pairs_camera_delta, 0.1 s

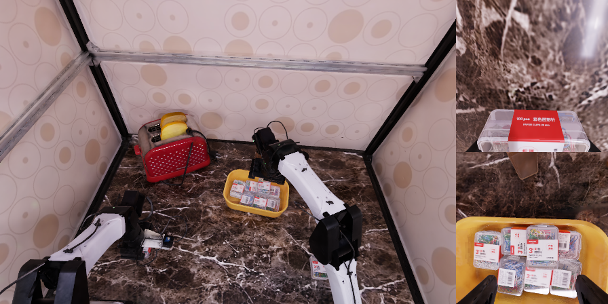R 135 88 884, 0 35 94, 98 19 -7, 72. L -285 314 809, -3 61 79, -7 79 -61, 68. Camera 859, 2 -65 -76

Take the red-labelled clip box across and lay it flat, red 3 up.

R: position x=+6 y=+21 z=+25 rotation rx=-3.2 ry=+2.4 rz=-1.5 grip=+1 | L: position x=-1 y=+24 z=+6 rotation rx=-4.6 ry=+0.5 rz=+0.1 grip=-41
